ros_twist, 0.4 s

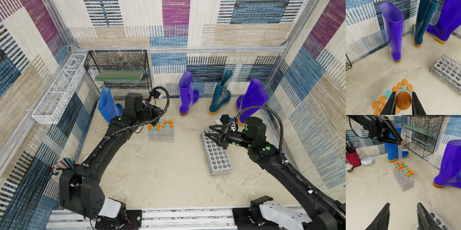R 293 -105 260, 50 82 -29, 86 -52 1, 39. L 404 115 275, 65 -58 -50, -65 -76 3, 20. Camera -114 60 889, 62 0 -78, -2 -100 -1

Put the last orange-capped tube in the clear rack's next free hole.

right_twist: {linear: {x: 0.000, y: 0.002, z: 0.000}, angular: {x: 0.00, y: 0.00, z: 0.01}}
right_gripper: {position: 0.040}
left_twist: {linear: {x: 0.003, y: 0.006, z: -0.005}, angular: {x: -0.01, y: 0.01, z: -0.01}}
left_gripper: {position: 0.013}
